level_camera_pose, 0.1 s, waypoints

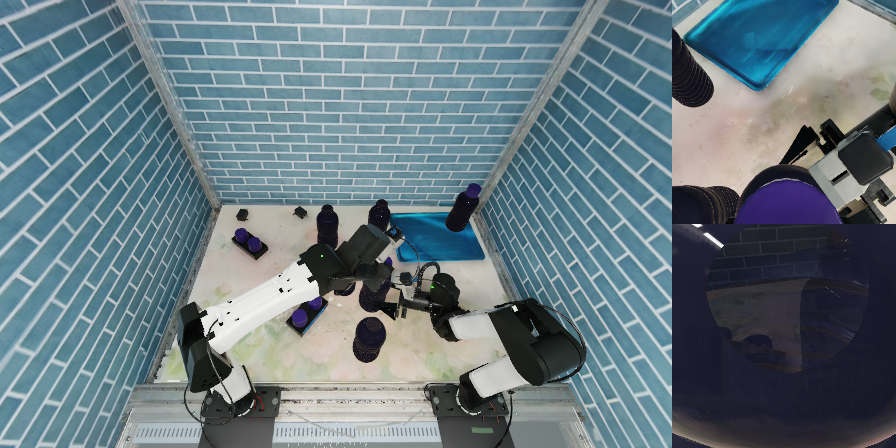R 140 753 374, -95 13 28, 28 1 96, 74. L 127 601 373, 55 69 48, 64 2 -77, 45. Camera 882, 1 76 65, 100 -2 0
R535688343405513528528501596074 L532650343555569548564502423045

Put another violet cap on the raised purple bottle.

R535688343404513526527501596035 L531652342554571545564500423000
